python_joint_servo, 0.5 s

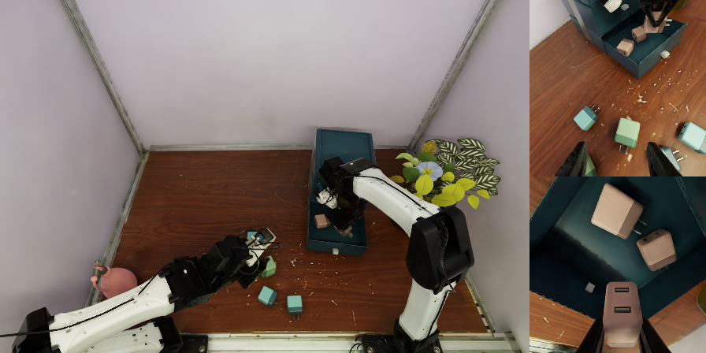R joints 23 106 87 -73 8 -14, 320 -186 117, 3 -14 -99, 61 -78 13, 28. L joints -59 55 38 -21 -13 2, 198 69 180, 60 -52 -61, -74 -66 -15, 51. Camera -122 48 893, 63 1 -78, 1 -100 0
right.servo_j([0.402, 1.849, 1.526, -1.281, 0.143, -0.236])
right.gripper.move(0.028)
left.servo_j([-1.024, 0.952, 0.670, -0.369, -0.223, 0.038])
left.gripper.move(0.051)

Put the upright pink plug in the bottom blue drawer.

right.servo_j([0.402, 1.871, 1.451, -1.187, 0.143, -0.235])
right.gripper.move(0.013)
